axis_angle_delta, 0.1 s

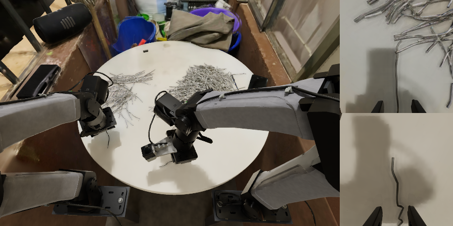R 132 -14 40, -8 19 -98, 95 33 -2, 32. L 239 251 41, 31 18 -93, 49 -87 -1, 34. Camera -79 -12 578, 58 3 -81, 4 -100 -2

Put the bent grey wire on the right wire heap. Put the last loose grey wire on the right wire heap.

right position: 0.1 0.0 -0.3; rotation: -0.35 -0.01 -0.94 0.1; gripper: 3.3
left position: -0.1 0.0 -0.4; rotation: -0.43 0.75 0.50 1.0; gripper: 3.4
